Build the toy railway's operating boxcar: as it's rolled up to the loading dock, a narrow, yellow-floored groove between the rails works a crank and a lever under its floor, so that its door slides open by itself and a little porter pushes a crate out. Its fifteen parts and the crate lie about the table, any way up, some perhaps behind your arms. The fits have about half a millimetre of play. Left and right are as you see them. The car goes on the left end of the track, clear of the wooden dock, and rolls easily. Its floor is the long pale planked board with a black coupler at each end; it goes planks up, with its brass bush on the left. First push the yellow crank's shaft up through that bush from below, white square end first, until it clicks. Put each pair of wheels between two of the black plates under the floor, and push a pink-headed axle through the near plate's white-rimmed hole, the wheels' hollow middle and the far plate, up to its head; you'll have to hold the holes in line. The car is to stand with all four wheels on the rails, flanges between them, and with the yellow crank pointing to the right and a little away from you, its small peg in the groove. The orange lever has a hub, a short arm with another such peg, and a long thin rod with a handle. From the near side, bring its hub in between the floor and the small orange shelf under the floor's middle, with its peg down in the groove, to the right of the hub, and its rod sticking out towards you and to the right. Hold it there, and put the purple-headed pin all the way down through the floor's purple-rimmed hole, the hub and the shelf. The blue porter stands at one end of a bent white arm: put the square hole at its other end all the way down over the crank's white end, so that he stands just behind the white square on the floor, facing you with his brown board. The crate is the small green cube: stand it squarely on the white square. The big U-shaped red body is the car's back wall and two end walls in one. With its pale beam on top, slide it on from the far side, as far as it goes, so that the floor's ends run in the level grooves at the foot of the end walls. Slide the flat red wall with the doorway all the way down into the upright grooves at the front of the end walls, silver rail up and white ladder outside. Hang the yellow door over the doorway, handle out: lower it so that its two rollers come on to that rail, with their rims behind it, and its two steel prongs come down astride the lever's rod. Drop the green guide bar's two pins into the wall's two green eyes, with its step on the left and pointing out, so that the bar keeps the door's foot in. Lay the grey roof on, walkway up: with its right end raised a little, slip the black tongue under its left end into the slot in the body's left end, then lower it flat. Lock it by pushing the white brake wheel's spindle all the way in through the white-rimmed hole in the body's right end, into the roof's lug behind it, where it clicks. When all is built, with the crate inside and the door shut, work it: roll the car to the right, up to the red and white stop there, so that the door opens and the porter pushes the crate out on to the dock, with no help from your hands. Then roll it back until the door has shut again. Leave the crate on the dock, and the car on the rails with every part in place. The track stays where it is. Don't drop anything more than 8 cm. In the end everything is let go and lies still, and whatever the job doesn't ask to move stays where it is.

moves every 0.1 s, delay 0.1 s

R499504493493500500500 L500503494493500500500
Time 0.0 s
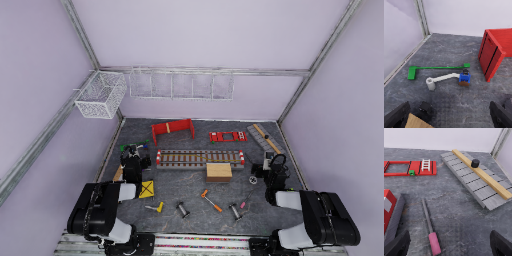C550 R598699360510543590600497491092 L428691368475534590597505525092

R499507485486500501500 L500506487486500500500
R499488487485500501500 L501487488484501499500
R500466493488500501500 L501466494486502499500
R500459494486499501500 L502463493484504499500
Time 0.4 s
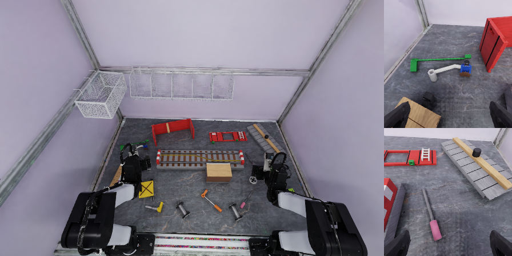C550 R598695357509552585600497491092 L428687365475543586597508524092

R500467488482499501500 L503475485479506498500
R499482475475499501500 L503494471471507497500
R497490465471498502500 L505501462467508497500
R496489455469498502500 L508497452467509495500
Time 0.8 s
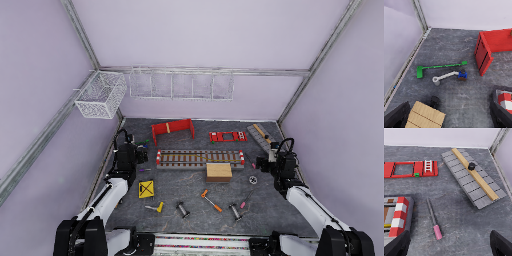C550 R598683356508561579600497492092 L428677363479555581598510519092

R496483448470498503500 L510493445468509494500
R496479438470498503500 L512488435468509493500
R495477430470498503500 L514486428468509492500
R495473427472498503500 L516481424471509491500
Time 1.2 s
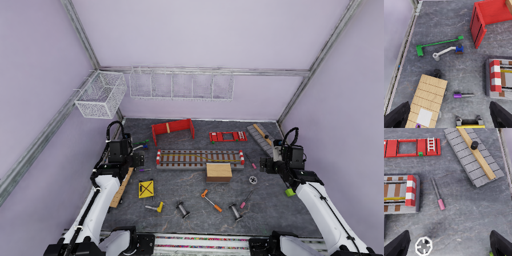C550 R596675344505578562600499494092 L430671350487575565599510509092

R495470426475498503500 L518478422473508491500
R495471435481498503500 L517477432480507492500
R496473445486498503500 L515478443485506493500
R497481461490499502500 L511485460490504495500
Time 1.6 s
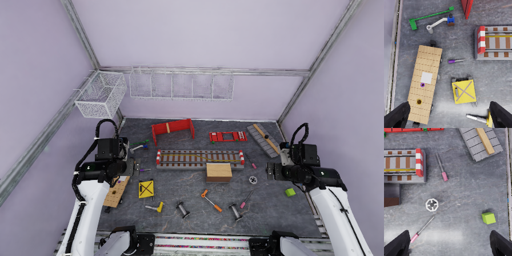C550 R594663327502588547600501495092 L433662332495587549600505501092

R498486474494499501500 L508489474494503496500
R498492484496499501500 L505494485496502497500
R499494489 L503495491498502498500
R499493493 L502495494
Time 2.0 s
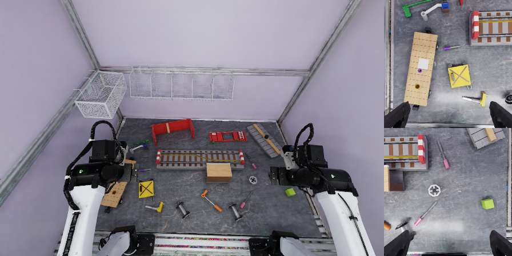C550 R593661320501591541600502495092 L434659324499590544600502498092

R499492495 L501495496
R499492497 L501494497
R500491497 L501494497
R500493498 L501494498
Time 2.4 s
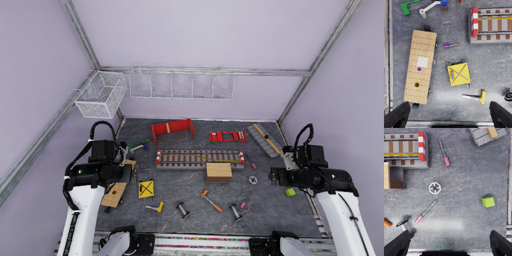C550 R593660319500591540600502495092 L435659324499590543600502498092

R500496498 L501497499
hold
hold
hold
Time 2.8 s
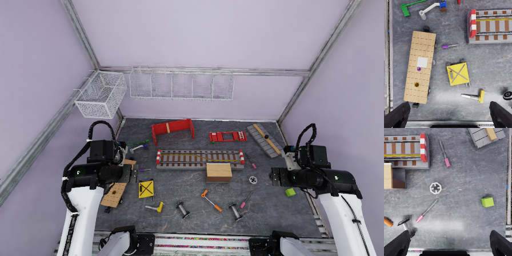C550 R593659319500591541600502496092 L435658323500590543600501497092

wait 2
L510500503498498497492
L521500506495496493492
L540507513491491488485
L552516517488486484489
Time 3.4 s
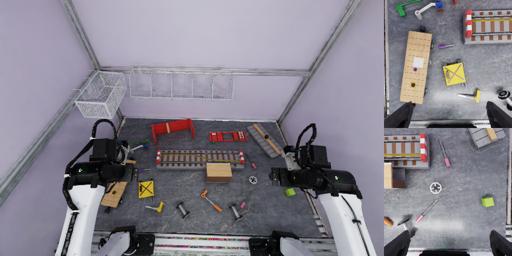C550 R593659319500591541600502496092 L439657324503591542600498497083

L560528512485480484485
L562534507484475486490
L564540499484472489485
L564547492482471492489
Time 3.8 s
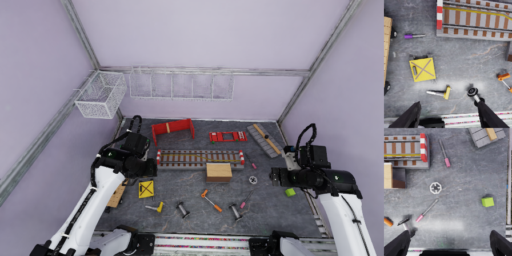C550 R593659319500591541600502496092 L461665326514595527598483507063

L559554481482470496486
L557556474483469500491
L549557463485468504493
L543557458486468507500
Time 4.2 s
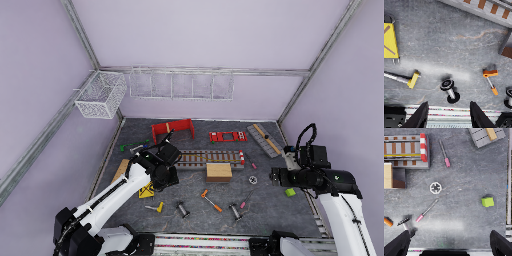C550 R593659319500591541600502496092 L482680317514598510594483529047

L529552457489470509500
L518546460492473511500
L505534471495478510500
L497526479497482510500
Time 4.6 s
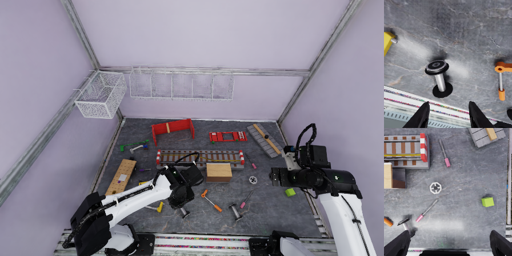C550 R593659319500591541600502496092 L494694302507600500587494548045

L492517489499487508500
L490513494500492508500
L489511496500495507500
L488511496500497508500
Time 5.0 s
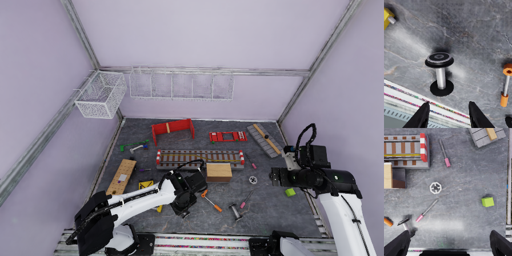C550 R593659319500591541600502496092 L496697299506600499581496558045

L487511496500498508500
L487511496499499508500
L489509496499499507500
L492505497499499505500
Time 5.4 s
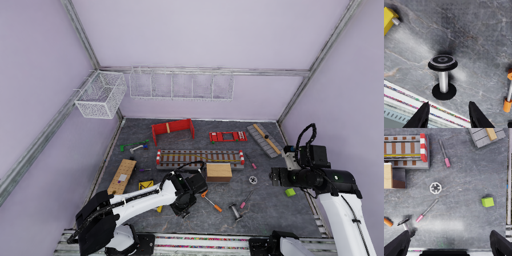C550 R593659319500591541600502496092 L494698299503600499580498559045

L494502497
L496500498
L498500498
hold
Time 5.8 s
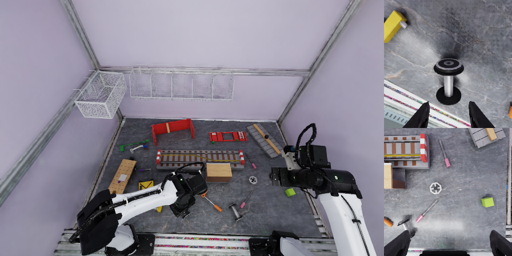C550 R593659319500591541600502496092 L492699298499600499580501560045

hold
hold
hold
L505510503502501497505
L510520506503501496505
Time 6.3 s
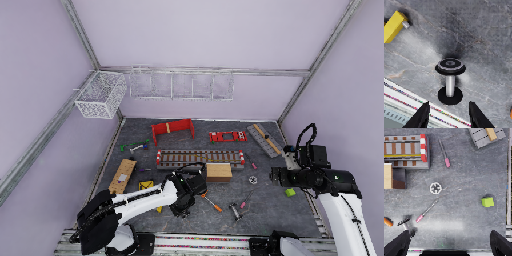C550 R593659319500591541600502496092 L492699298499600499580502560046

L509528506503501496500
L509530507503501497500
L505524505502500498500
L502518503501500499500
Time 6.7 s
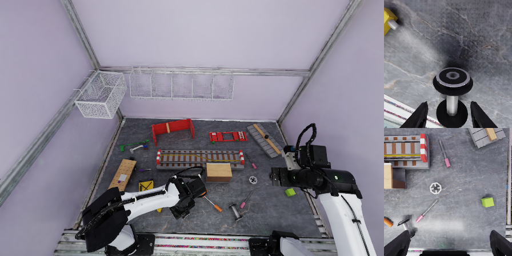C550 R593659319500591541600502496092 L492708298498600498580503560049

L503509503
L504504504
L504501504502501497500
L504501504
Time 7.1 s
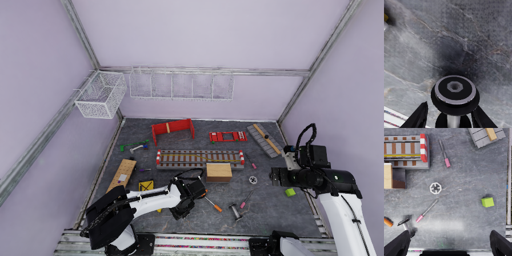C550 R593659319500591541600502496092 L492711298498600498580503560049

L503501503
L503500503
L502500503
L501499502
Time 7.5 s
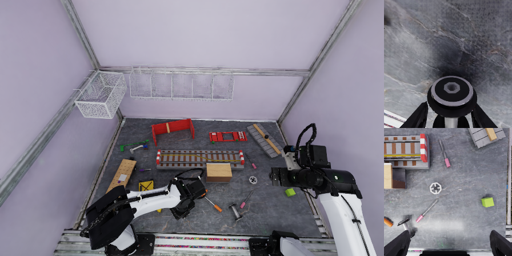C550 R593659319500591541600502496092 L492712298499600499580502560049

L501499501
hold
hold
hold
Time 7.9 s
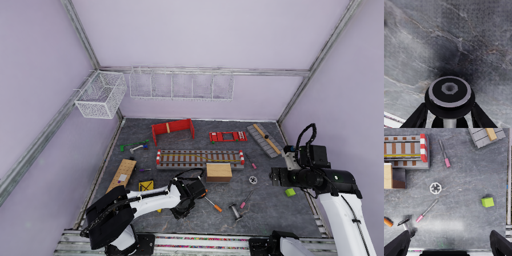C550 R593659319500591541600502496092 L492712298499600499581501559049

hold
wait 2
L500499500500499500460
L500499500500499500460
L500499500500499501469
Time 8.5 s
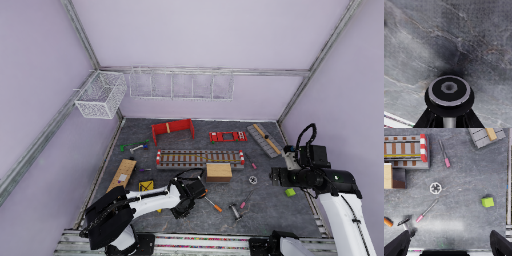C550 R593659319500591541600502496092 L493712298500600499581501559014

L500499500500500501486
L500499500500500501487
L500499501500499500487
L496488498499500502490
L493477495498500503490
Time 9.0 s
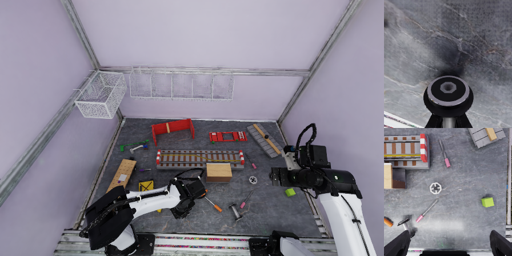C550 R593659319500591541600502496092 L492712298499600499581502559014

L498472498499500501490
L504473503501500498490
L504484502
L502492500
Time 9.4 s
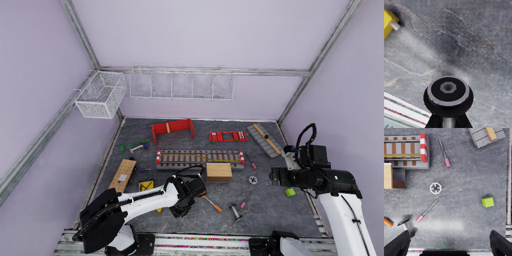C550 R593659319500591541600502496092 L492705298499600499581501559014

L501496500
L502496501
L503496502
L504496502
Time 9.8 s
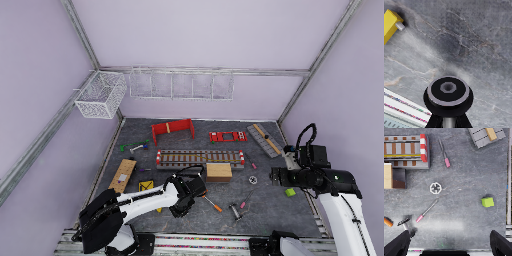C550 R593659319500591541600502496092 L491704298498600499581502559014

L504497502
L502498501
hold
hold
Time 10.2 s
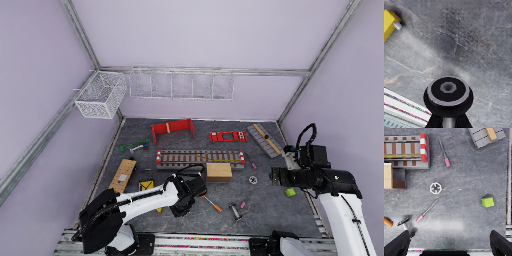C550 R593659319500591541600502496092 L492703298499600499581501559014

hold
L497492509498503502490
L494485520496507504490
L494476545496513503490
L493475561496519503490
L485479571496524502490
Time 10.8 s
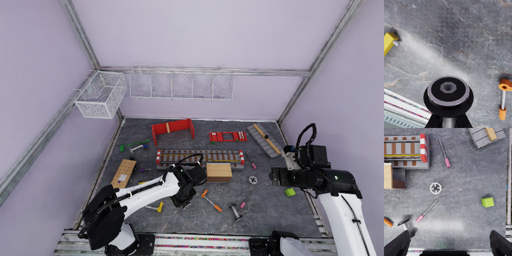C550 R593659319500591541600502496092 L493696309499600500583501556014

L479482573497529502490
L467491571497531502490
L461497570497532502490
L453506567497532502490
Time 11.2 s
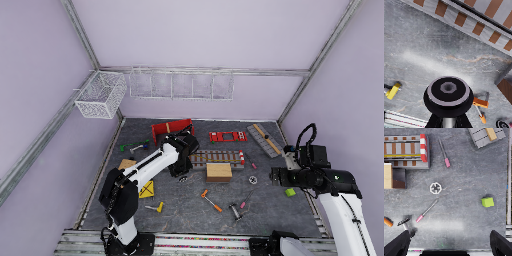C550 R593659319500591541600502496092 L488688337500600502592499539014

L449512566497532501490
L449518558499530501490
L452521552500527500490
L467526535500522500490
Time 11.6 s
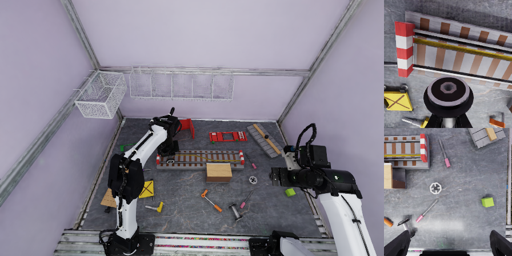C550 R593659319500591541600502496092 L472689360500600502599500517014

L481530525501517499490
L493530510499512499490
L499530501497508499490
L501526499497505500490
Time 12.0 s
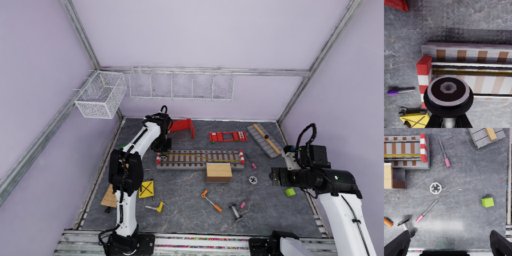C550 R593659319500591541600502496092 L464694366499600502600501502014

L502522499497503499490
L502518501
L502516501
L502516500
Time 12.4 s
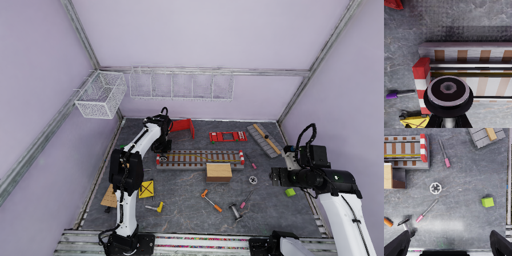C550 R593659319500591541600502496092 L464696366499600501600501500014

L502516500
L502514500
L501509500
L501503501
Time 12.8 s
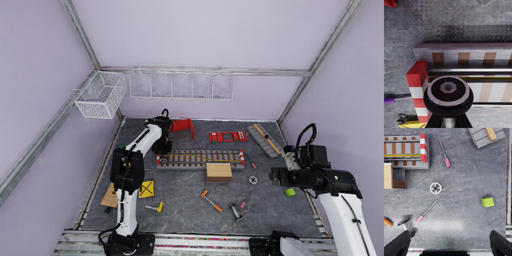C550 R593659319500591541600502496092 L464700366499600500600501499014

hold
hold
hold
hold
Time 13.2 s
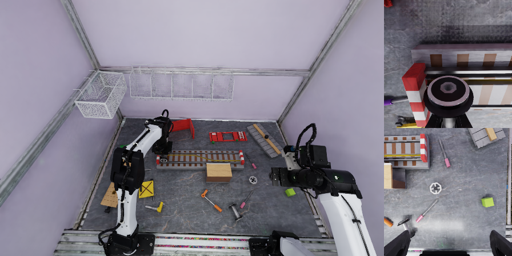C550 R593659319500591541600502496092 L465700366500600500600500499014

L500501501
L500504502
L499506501
L499508500
L499508499
L498505499
L499503499
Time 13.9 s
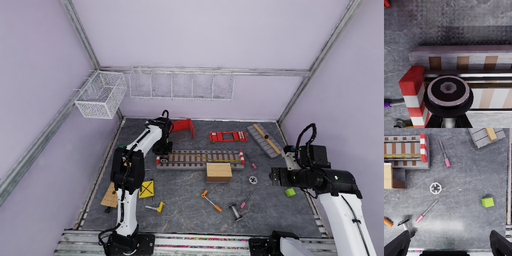C550 R593659319500591541600502496092 L465702366500600500600500499014

L499503499
L498503499
L498502499
L499502499
L499502499
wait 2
